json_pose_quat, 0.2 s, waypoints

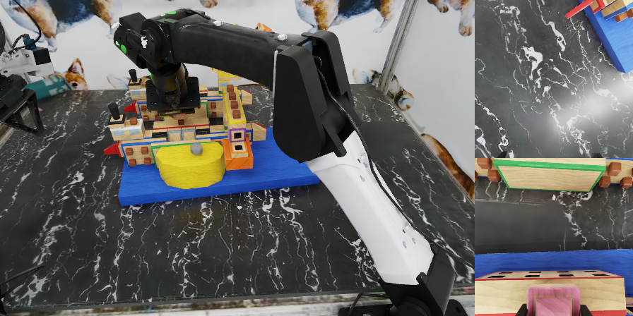R 419 60 130, 53 3 -85, 7 -100 1, 31. L 297 310 192, 19 -18 -97, -47 -88 7, 50. Camera -158 -35 505, 74 -4 -67, -6 -100 0
{"right": {"position": [0.419, 0.060, 0.130], "rotation": [0.003, -0.961, -0.037, -0.275], "gripper": 0.031}, "left": {"position": [0.297, 0.310, 0.192], "rotation": [0.066, 0.963, -0.236, 0.113], "gripper": 0.050}}

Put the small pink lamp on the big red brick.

{"right": {"position": [0.419, 0.062, 0.126], "rotation": [0.012, -0.959, -0.034, -0.280], "gripper": 0.000}, "left": {"gripper": 0.052}}
